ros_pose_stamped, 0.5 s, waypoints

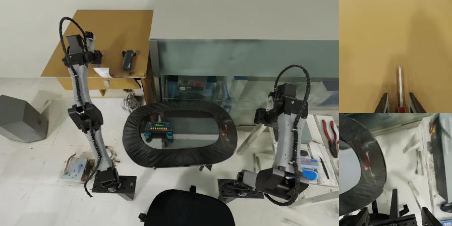R 237 -377 247, 31 -7 -95, -24 -97 0, 64. L 587 432 311, 82 -7 -57, -9 -100 0, 27. Camera -191 14 977, 54 3 -84, 4 -100 -2
right_pose: {position: {x: 0.2367, y: -0.3767, z: 0.2473}, orientation: {x: 0.979, y: -0.118, z: 0.163, w: 0.018}}
right_gripper: {position: 0.0637}
left_pose: {position: {x: 0.5872, y: 0.4317, z: 0.3106}, orientation: {x: 0.885, y: -0.038, z: 0.464, w: 0.020}}
left_gripper: {position: 0.0269}

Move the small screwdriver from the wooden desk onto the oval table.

right_pose: {position: {x: 0.2365, y: -0.3773, z: 0.2472}, orientation: {x: 0.980, y: -0.119, z: 0.159, w: 0.017}}
right_gripper: {position: 0.0644}
left_pose: {position: {x: 0.5936, y: 0.4262, z: 0.2899}, orientation: {x: 0.883, y: -0.043, z: 0.467, w: 0.018}}
